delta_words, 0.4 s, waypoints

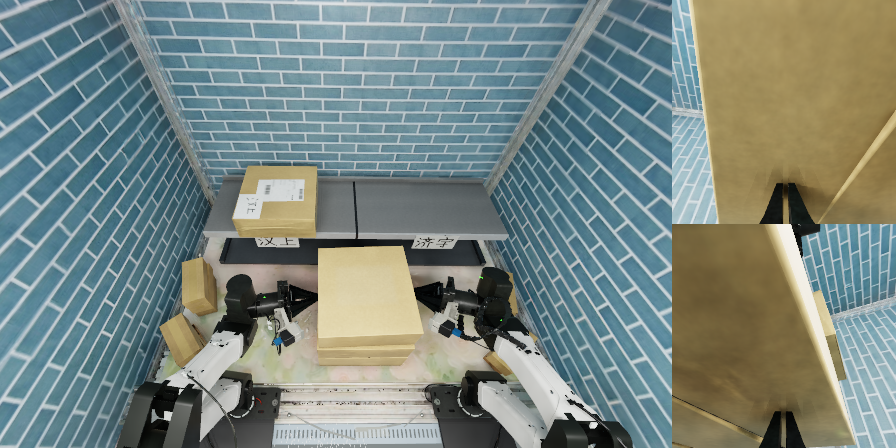R 218 662 321, -96 11 27, -1 -93 36, 3. L -47 675 311, 98 4 18, -1 98 -20, 3. Camera 881, 1 77 64, 100 -2 0

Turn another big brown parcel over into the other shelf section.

R left 10 up 14 near 6 tipaway 4 ccw 3 tipleft 1 open 1 L right 2 up 21 away 6 tipnear 8 cw 1 tipright 1 open 1
